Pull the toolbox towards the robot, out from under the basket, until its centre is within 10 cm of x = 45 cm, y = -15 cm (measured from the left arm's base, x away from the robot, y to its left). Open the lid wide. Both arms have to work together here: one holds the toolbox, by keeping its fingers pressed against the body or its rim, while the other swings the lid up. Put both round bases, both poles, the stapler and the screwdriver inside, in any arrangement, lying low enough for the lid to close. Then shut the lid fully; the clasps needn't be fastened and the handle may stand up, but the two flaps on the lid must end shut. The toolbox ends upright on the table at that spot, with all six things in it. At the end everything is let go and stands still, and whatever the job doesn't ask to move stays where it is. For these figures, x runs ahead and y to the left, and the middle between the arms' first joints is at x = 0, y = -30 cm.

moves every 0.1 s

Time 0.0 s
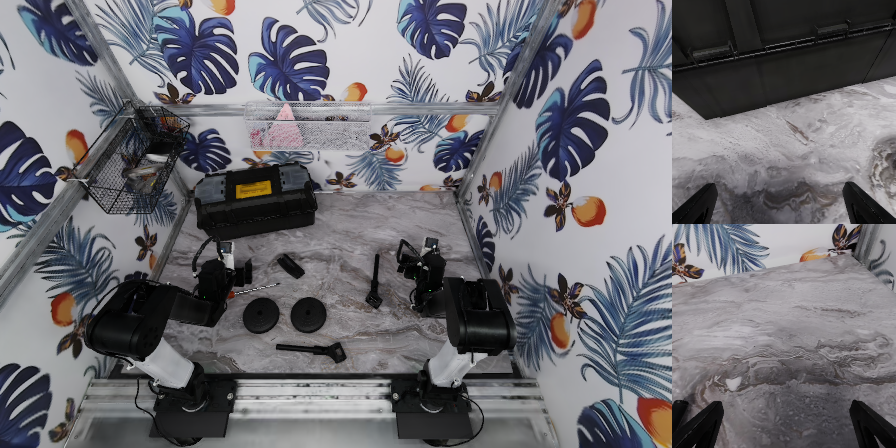C551 R567708381509544589598511485093 L415708377499541591600508497092

R483507498494494500475
R467514495488489499475
R444509497486482498487
R431498502487477498500
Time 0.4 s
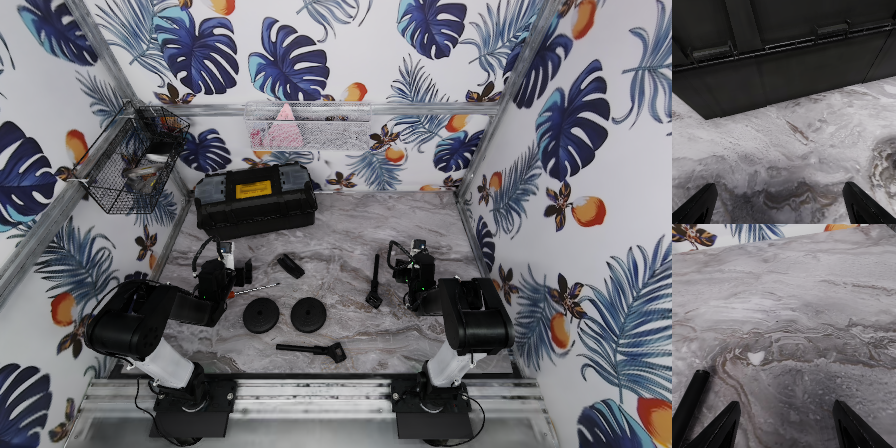C551 R558713378502554584599510492068 L415708377499541591600508497092

R425487503489475497500
R425486500489475496500
R425491494487475495500
R426494490486475494500
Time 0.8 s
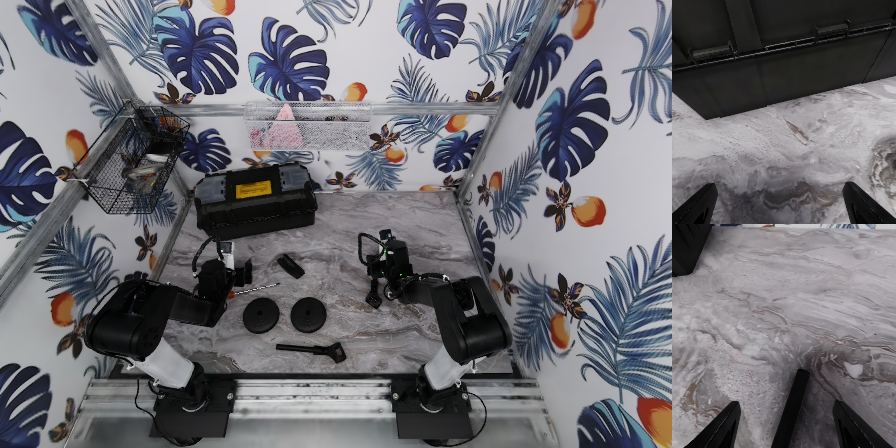C551 R530708380479562575597507522068 L415708377499541591600508497092

R427493490487476494500
R427494489488477493500
R427495488489478492500
R428493488491479492500
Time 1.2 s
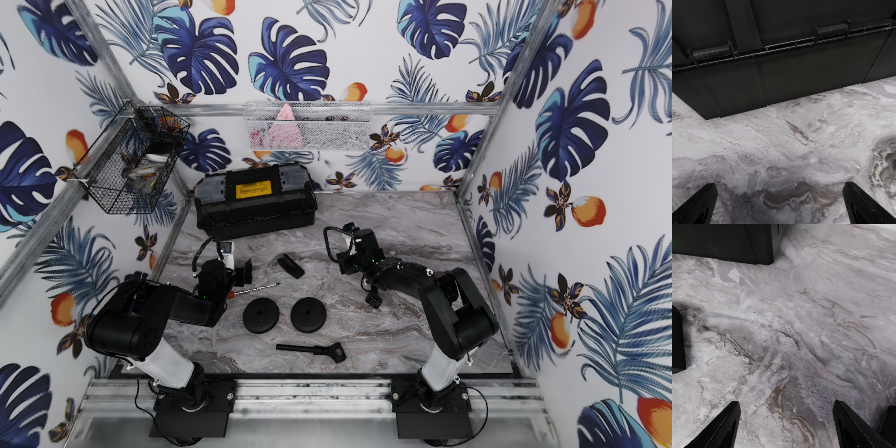C551 R504703379465570562589505545068 L415708377499541591600508497092

R429489488494481493500
R429487488496482493500
R427486488499482495500
R424485490502483497500
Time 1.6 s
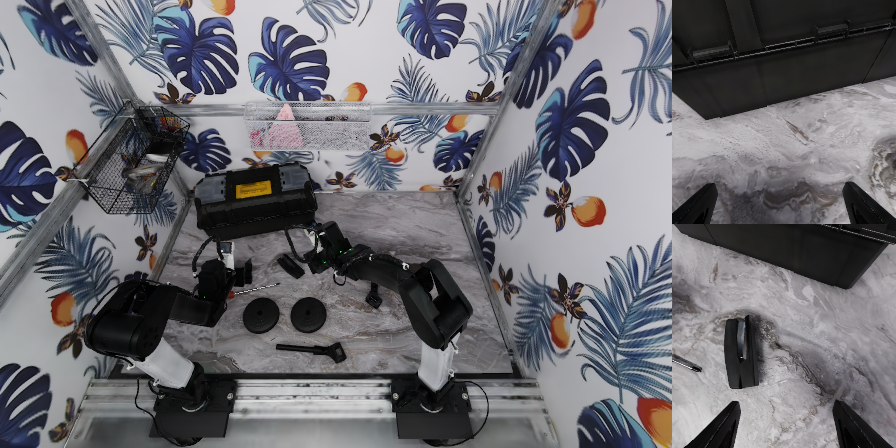C551 R479697376455572553578503563068 L415708377499541591600508497092

R436503494502486497500
R447521498501490497500
R470533501499495496500
R485533505499498497500
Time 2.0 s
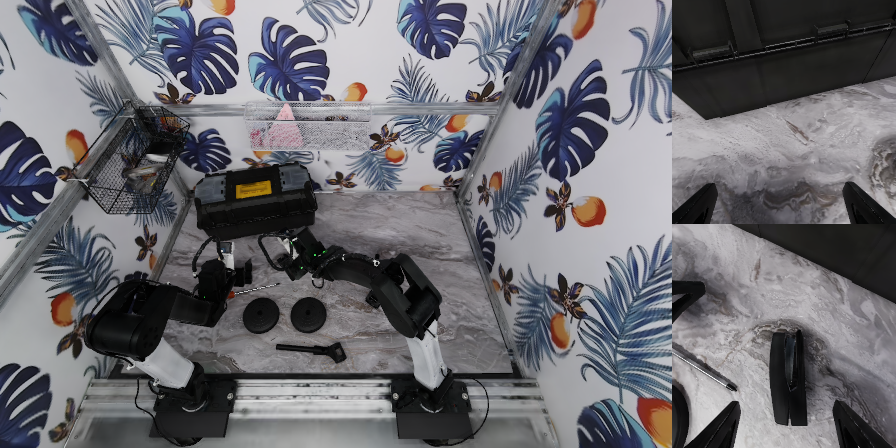C551 R464706373452575545570502571068 L415708377499541591600508497092

R493514508
R493497509504500502500
R493491509504500502500
R494491508504500502500
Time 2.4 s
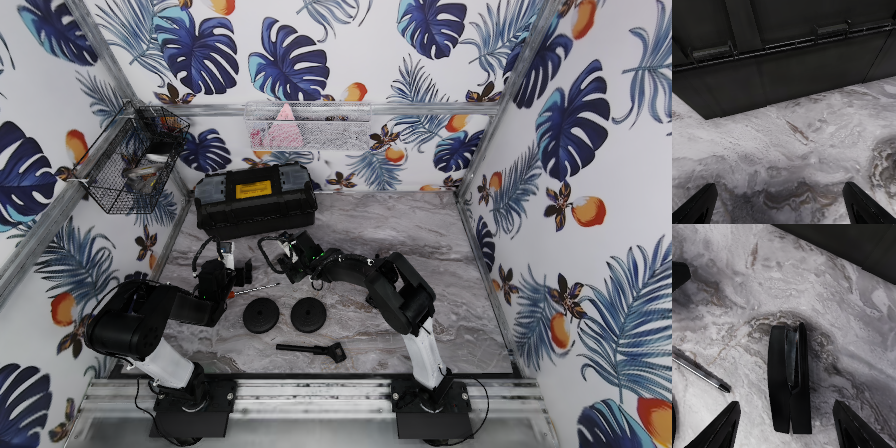C551 R463709373453576545570502571068 L415708377499541591600508497092

R494492507504500502500
R495492507504500502500
R495492507503500501500
R495493507503500501500
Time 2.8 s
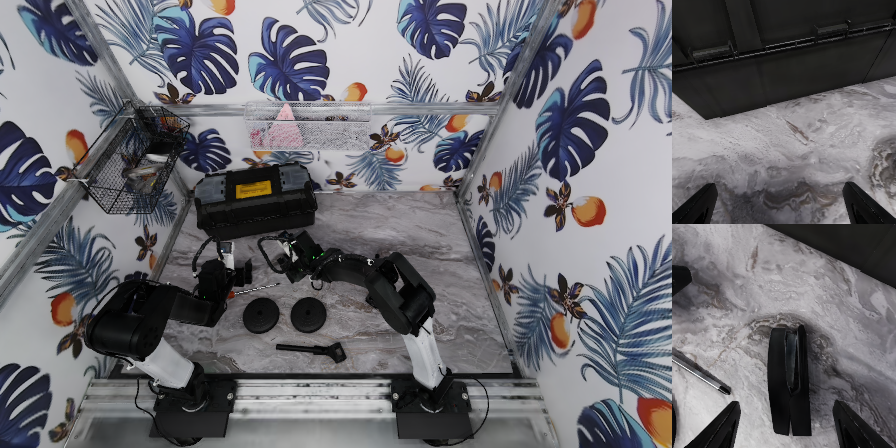C551 R463709374452575545570502571068 L415708377499541591600508497092

R495493506503500501500
R496493506503500501500
R496493506503500501500
R496494506503500501500
R495493506503500501500
R496494506503500501500
R496494506503500501500
R495493506503500501500
R496493506503500501500
R491503510504499502500
R486512515504499502500
R484522517504499502500
R485527516503499501500
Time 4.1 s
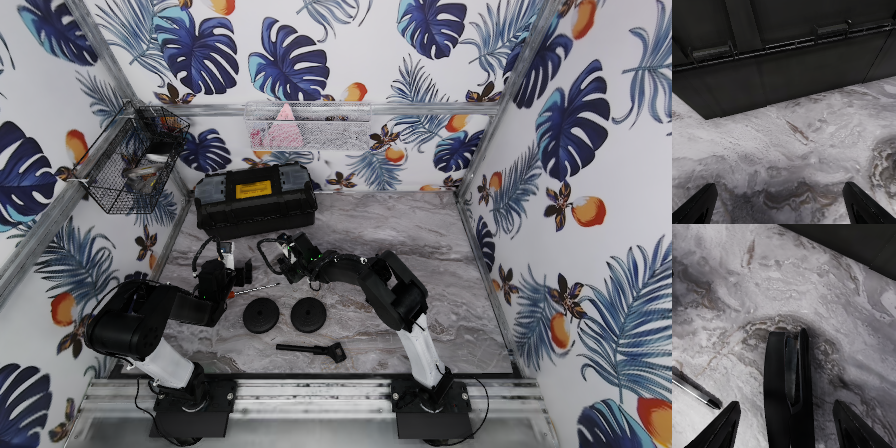C551 R461713375452575546570501571068 L415708377499542591600508497092

R488520513503499502500
R489511512504499503500
R489504511504500503500
R491503510504500503500
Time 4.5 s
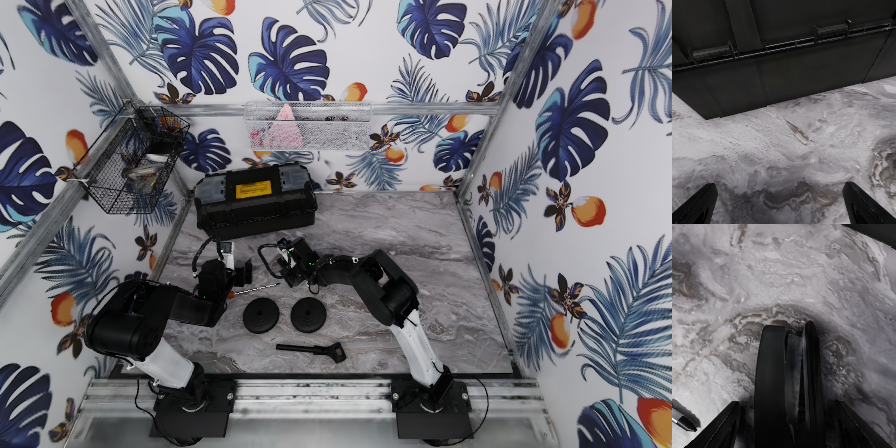C551 R460722377453576545570501571068 L415708377499542591600508497092

R493502508503500502460
R494502506502500501460
R496503504501500501470
R496502504501500501480
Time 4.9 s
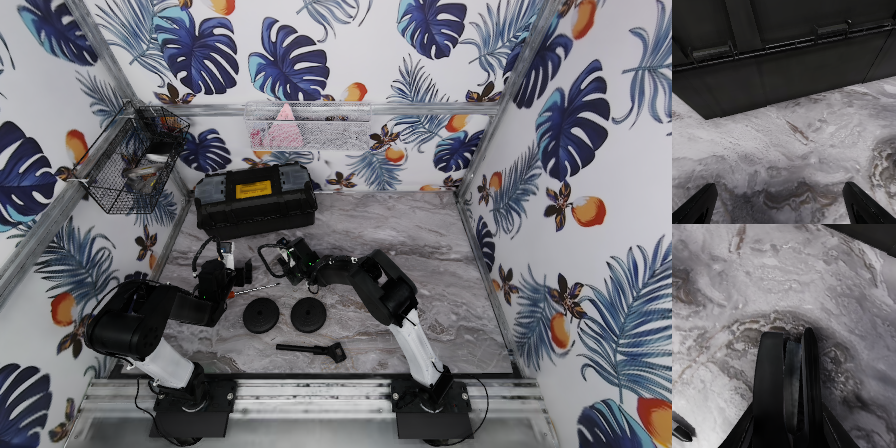C551 R459722378452574547570500571040 L415708377499542591600508497092

R497504503500500500480
R498505503500500499480
R500502501499499498490
R502499498497499497490
R503484496496498496490
R503469494496497495490
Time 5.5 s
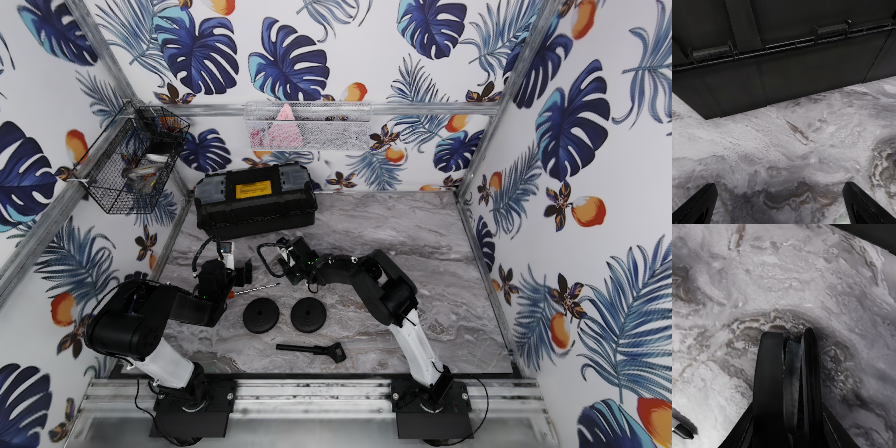C551 R460721377454577545570500571040 L415708377499542591600508497092

R513448502496496496490
R522429512498496498490
R540435526498496500490
R558452536498497500490
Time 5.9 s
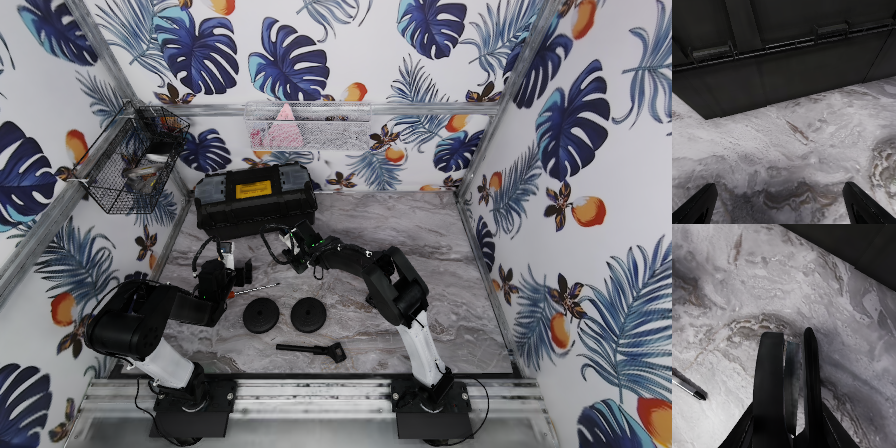C551 R468708382456580540569501573040 L415708377499542591600508497092

R570475536496496499490
R572490532495495498490
R566489529497492501490
R561483532501490504490
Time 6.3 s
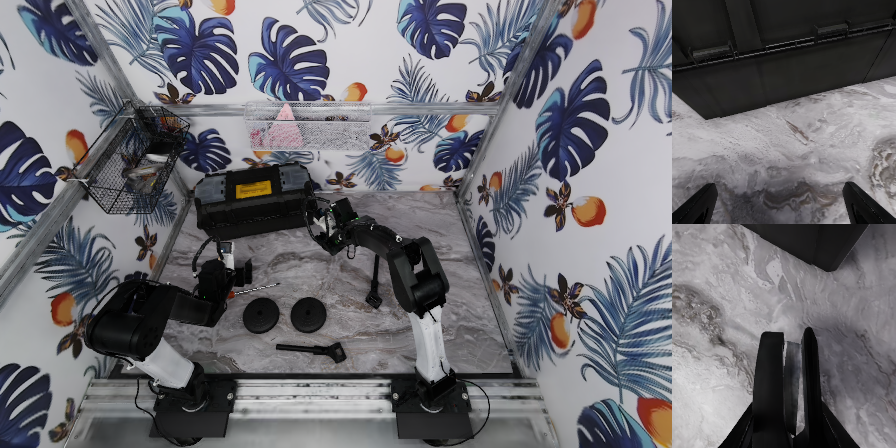C551 R495708394459584536571504570040 L415708377499542591600508497092

R561483534504491506490
R562486535505492507490
R563488536509493507490
R562488539512494507490
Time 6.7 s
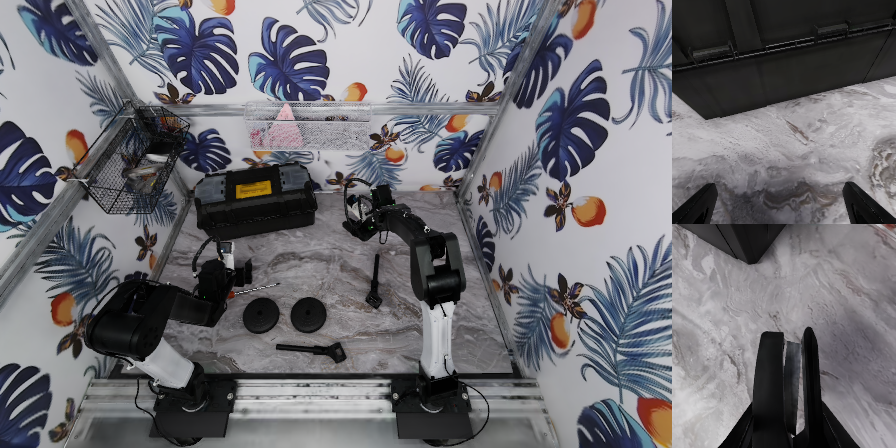C551 R520705407456580540571504570040 L415708377499542591600508497092

R558499535513496506490
R554508535514498506490
R531520523510497505490
R511530512506496504490
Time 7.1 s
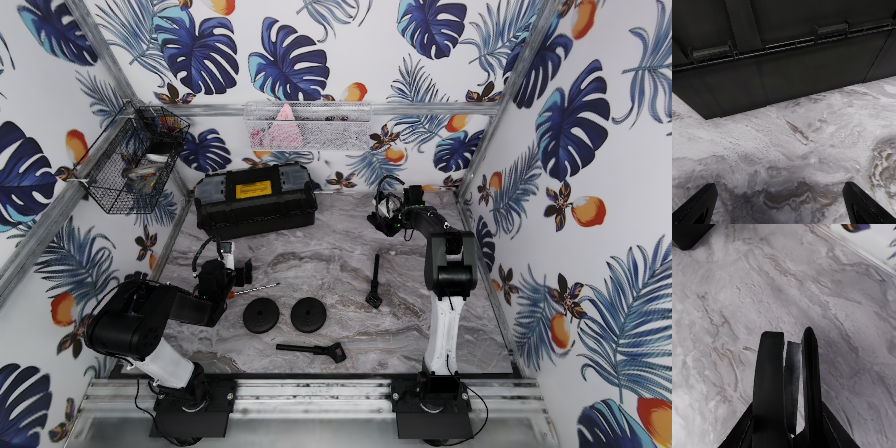C551 R540710415455575548574501567040 L415708377499542591600508497092

R497532502503495503490
R488529498501494503490
R490515500502495503490
R491503503503496503490
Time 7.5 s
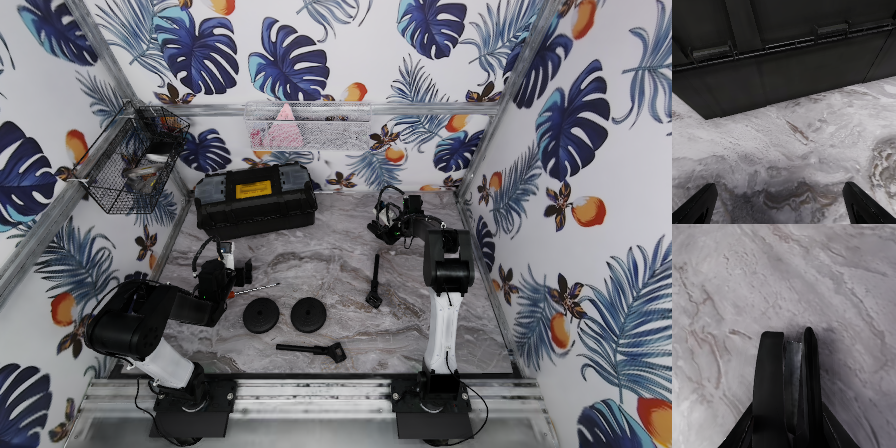C551 R540720414454576546573502568040 L415708377499542591600508497092

R492497503504496503490
R492496503503496503490
R492498501503496503490
R493498501502497503490
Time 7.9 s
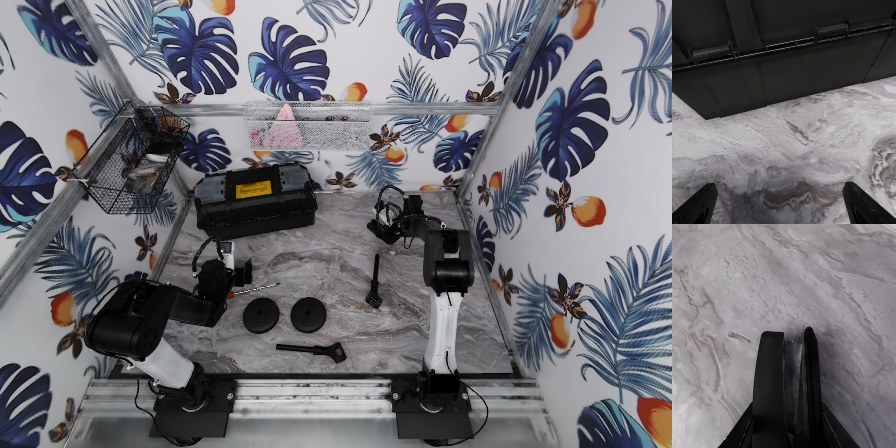C551 R540719415454575547572501569040 L415708377499542591600508497092

R493498500502497503490
R493498500502497502490
R493498500501497502490
R493498501501497502490
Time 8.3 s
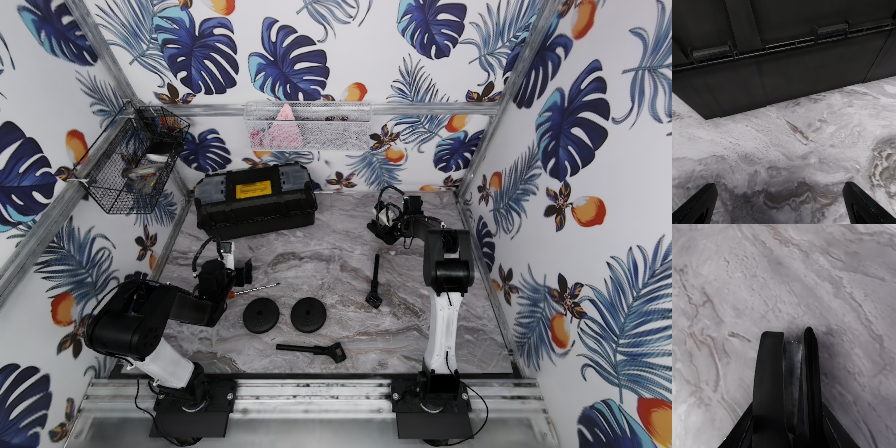C551 R540720415454575547572501569040 L415708377499542591600508497092

R493497501502497502490
R493497501502497502490
R493497501502497502490
R493497501501497502490
R493497501501497502525
R494497501501497502525
R494497501501497502519
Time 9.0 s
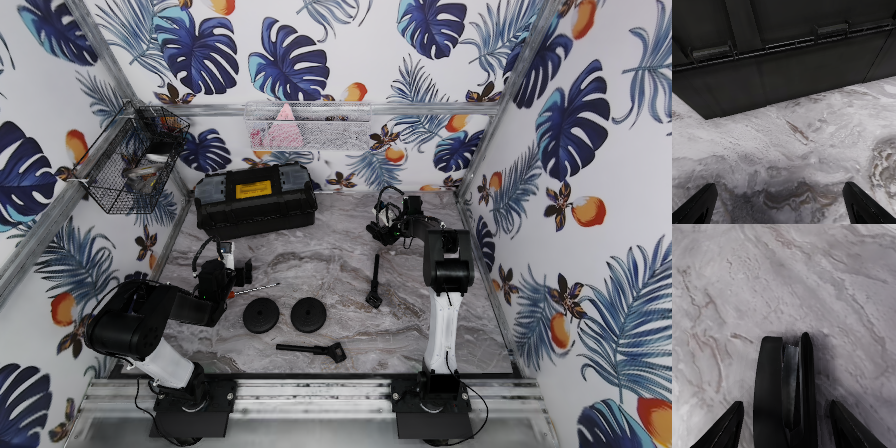C551 R539719415453575547572501570063 L415708377499542591600508497092

R495497501501498502500
R495499498499498502500
R495501494498497502500
R500488488496498502500
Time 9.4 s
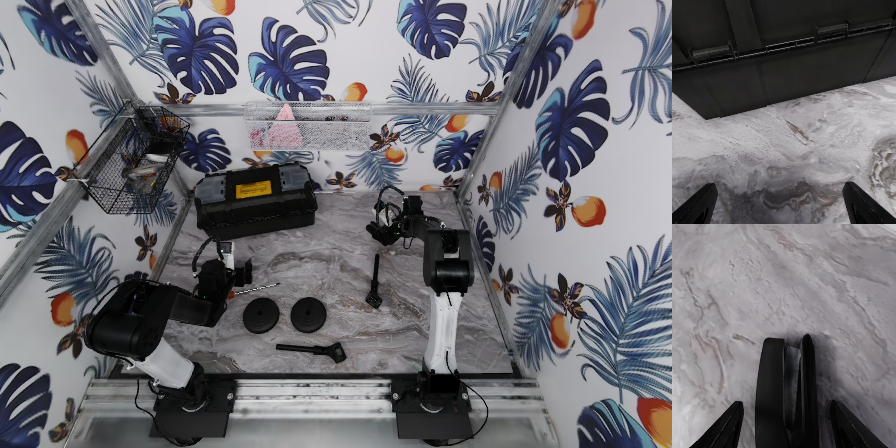C551 R539719415452574547571502570064 L415708377499542591600508497092

R505475481494499501500
R503455471492500501500
R498434465493501501500
R482442454489501500500
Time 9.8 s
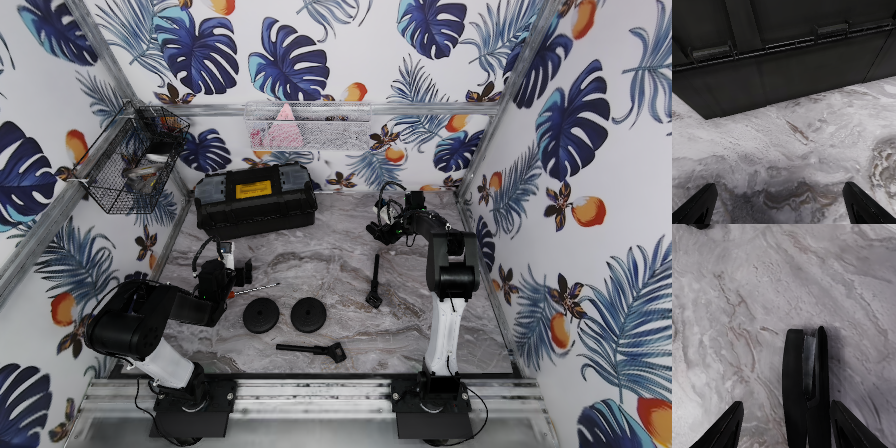C551 R539708408452577542571506570064 L415708377499542591600508497092

R466464443483501499500
R454491432477501497500
R448508425473502495500
R453505425476504493500
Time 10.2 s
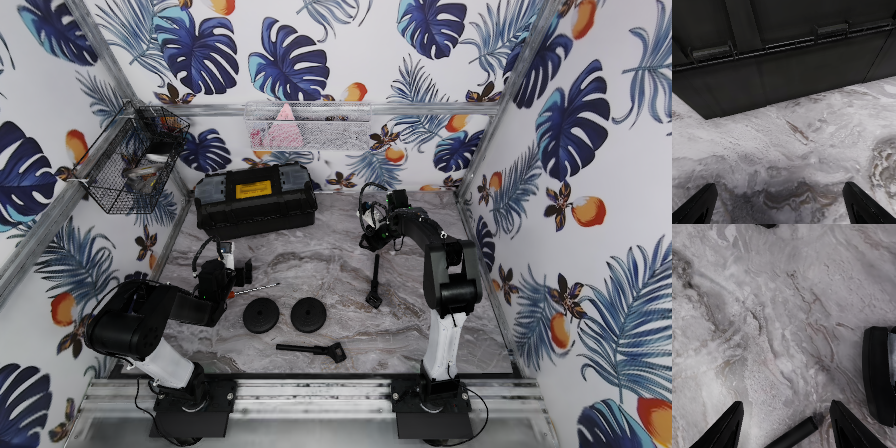C551 R522703390453584527569516571064 L415708377499542591600508497092

R459495430481506493500
R462488433485505493500
R462488435488505493500
R461491435490503493500
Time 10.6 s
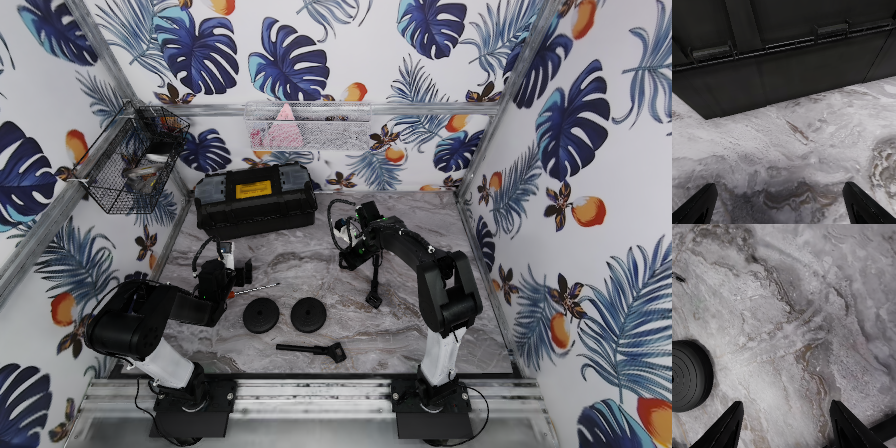C551 R506701369457589514569521570064 L415708377499542591600508497092

R460492435491501494500
R458490440496499497500
R455488445500497500500
R464506455500497500500
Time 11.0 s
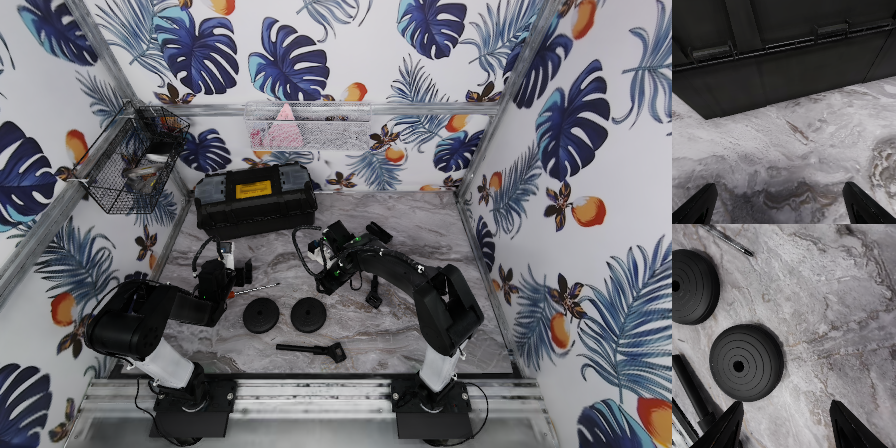C551 R489700348459591507563523574064 L415708377499542591600508497092

R472523466500498500500
R488532482499501498500
R497532493499503497500
R499521502500504498500
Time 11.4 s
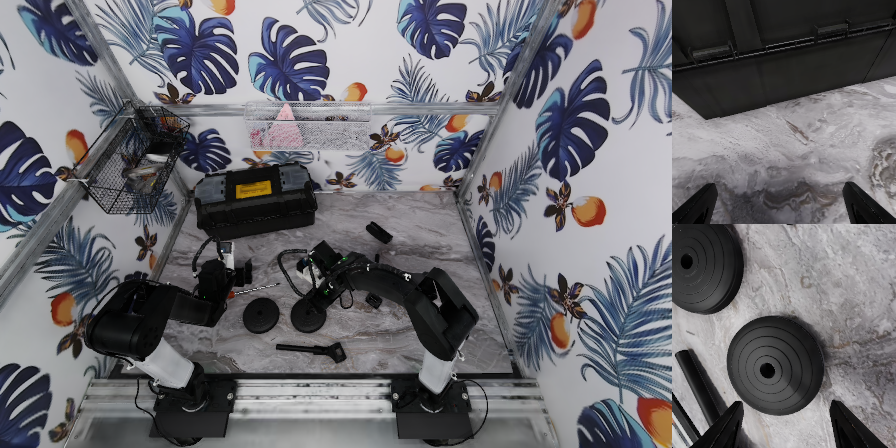C551 R484708340460592504561523576064 L415708377499542591600508497092

R501512504500503499500
R501504504
R502502503
R502503501
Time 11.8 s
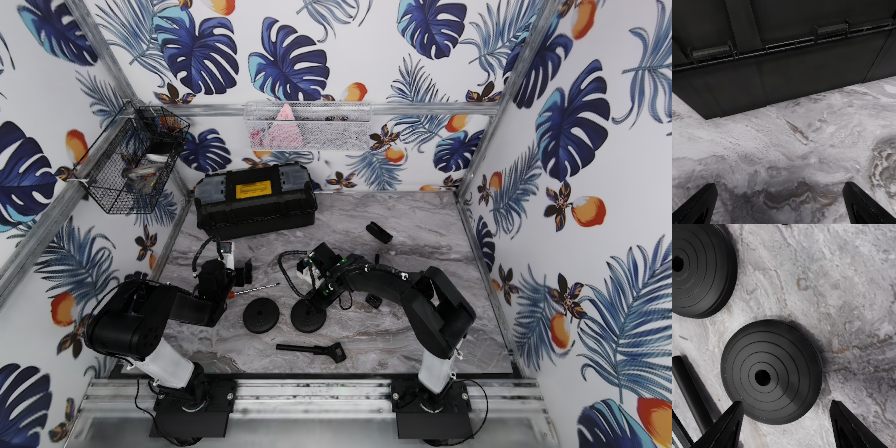C551 R483710341460591505561523575064 L415708377499542591600508497092

R503503500
R503503500
R503503501
R503503501
R503503500
R503503500
R503503500
R504503501
R501509503
R499514505500502499500
R499519505
R500520504
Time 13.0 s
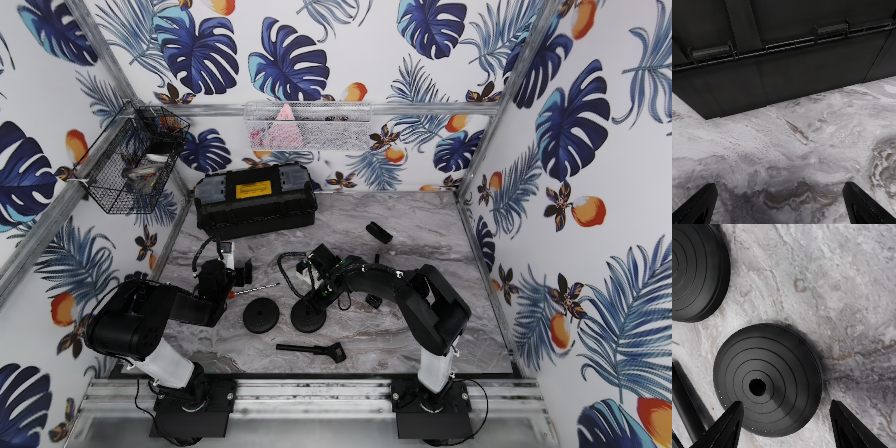C551 R483712341460591505562523575064 L415708377499542591600508497092

R501514502
R501507502
R501503502
R502503502
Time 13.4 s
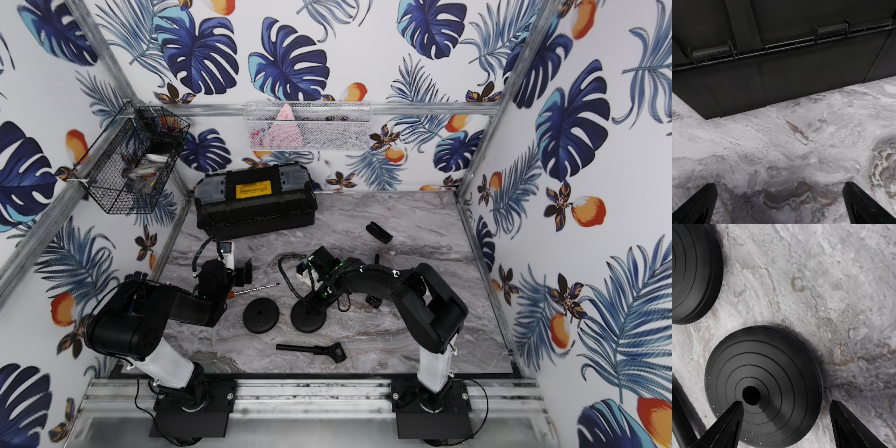C551 R482715342459591505562523575064 L415708377499542591600508497092

R503503501
R503503501
R503503500
R503503500
R503503500
R503503500
R503503500
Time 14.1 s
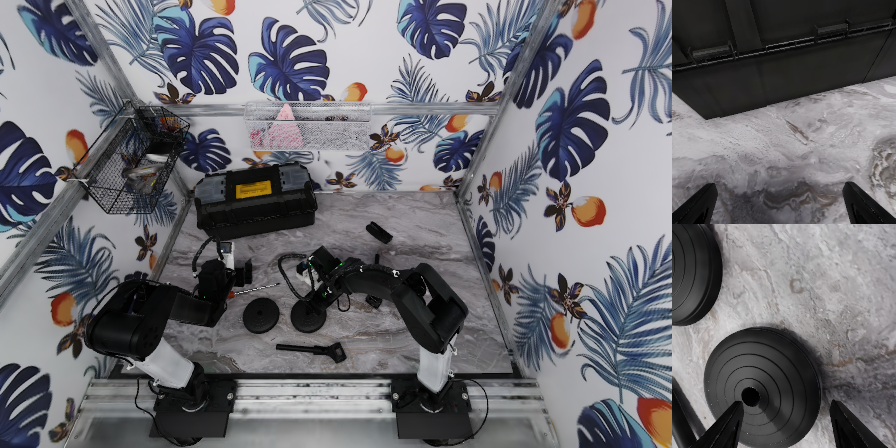C551 R482715342459591506562523575064 L415708377499542591600508497092

R503503500
R502503499
R502503499
R500507500
R499511501
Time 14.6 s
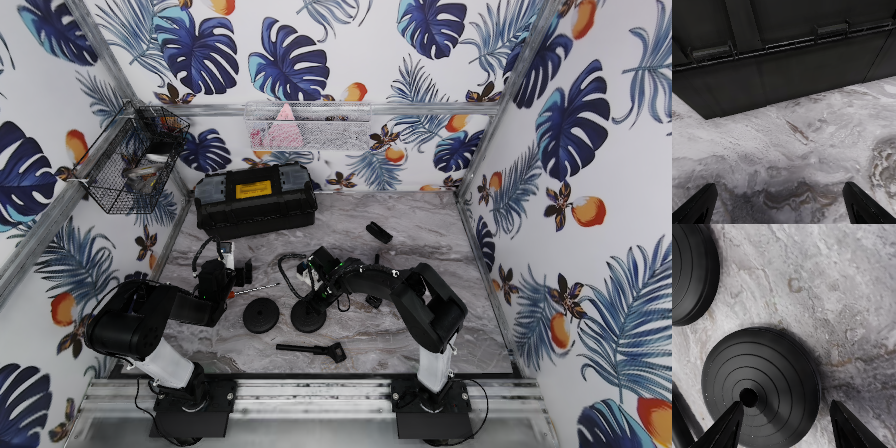C551 R482716342460591506563523574064 L415708377499542591600508497092

R499515501
R500516501
R501515500
R502515499
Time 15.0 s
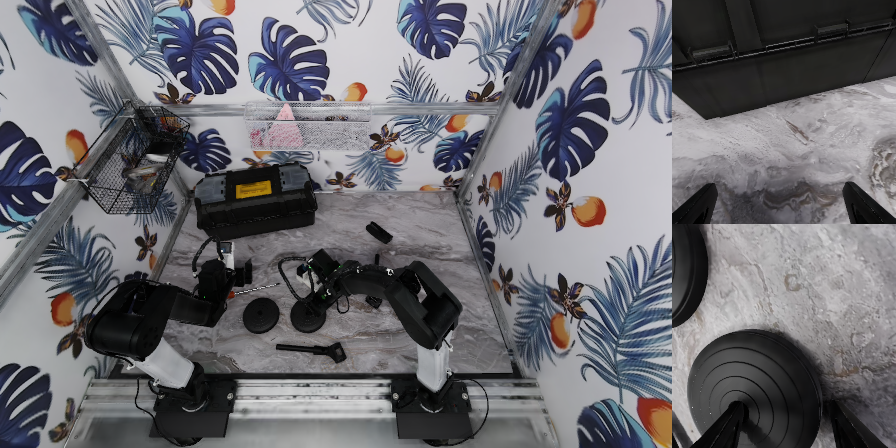C551 R482719343459591505562524574064 L415708377499542591600508497092

R506514495499500498500
R510514493498500497500
R507513497498500496492
R503513502499500495492
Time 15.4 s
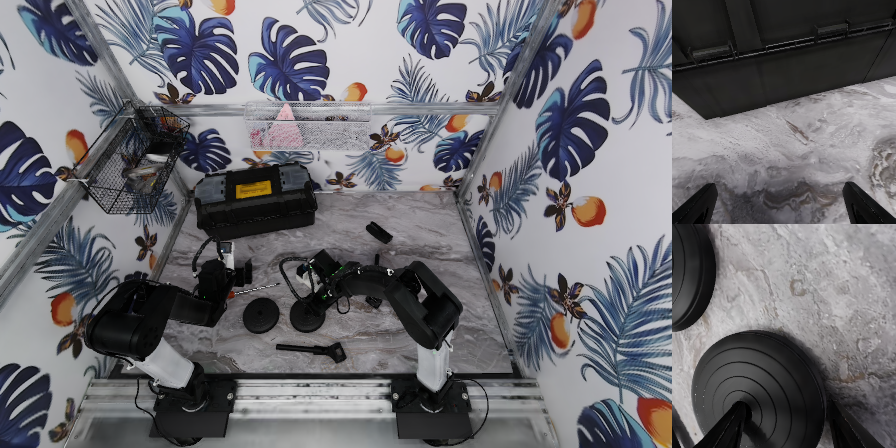C551 R481719342456590505561526575061 L415708377499542591600508497092

R505513501499500494489
R508513499499501494492
R512515497499501493474
R514516495498501492474
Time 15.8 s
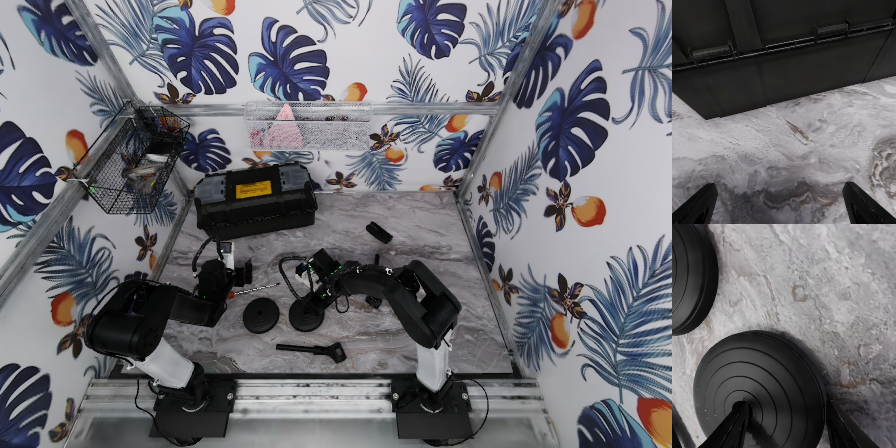C551 R480719343455589505561527574056 L415708377499542591600508497092

R511508498499501493474
R509500500500501493490
R509500500500501493490
R509501500500500493490
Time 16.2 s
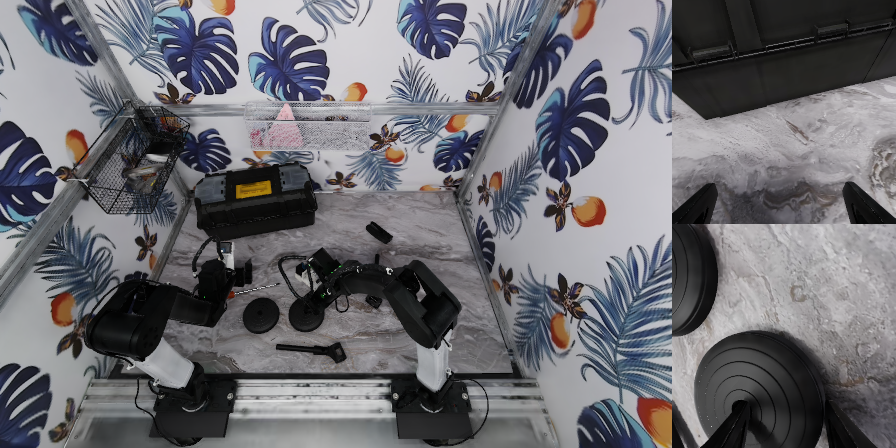C551 R480719343456590505562527574055 L415708377499542591600508497092

R508502500500500494490
R508502499500500494478
R507502499500500495478
R507502500500500495479
R507502499500500495490
R507502499500500495490
R507502499500500495490
R507502499500500495490
R507502499500500495490
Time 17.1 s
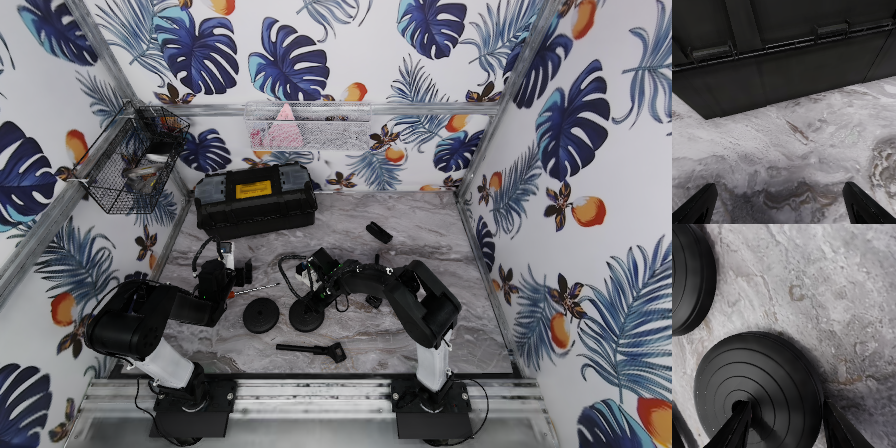C551 R480719343457590505562526574052 L415708377499542591600508497092

R507502500500500495490
R506502500501500496490
R505503500501499497490
R504503500
